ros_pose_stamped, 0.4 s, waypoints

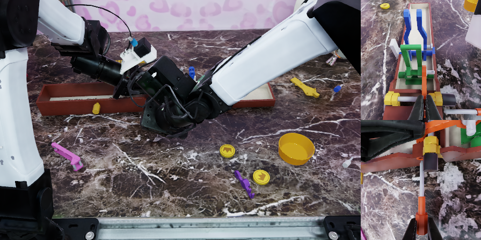R 257 119 34, 48 45 -75, 3 -87 -50, 12. L 360 124 55, 2 -85 -53, -100 -3 0, 5. Camera -219 45 540, 70 1 -72, 0 -100 -2
right_pose: {position: {x: 0.2573, y: 0.1188, z: 0.0342}, orientation: {x: -0.934, y: 0.049, z: -0.246, w: 0.255}}
right_gripper: {position: 0.0121}
left_pose: {position: {x: 0.3595, y: 0.1242, z: 0.0554}, orientation: {x: 0.628, y: -0.607, z: 0.349, w: 0.340}}
left_gripper: {position: 0.0053}

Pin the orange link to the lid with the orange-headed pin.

right_pose: {position: {x: 0.2615, y: 0.1190, z: 0.0341}, orientation: {x: -0.934, y: 0.052, z: -0.245, w: 0.253}}
right_gripper: {position: 0.0057}
left_gripper: {position: 0.0000}
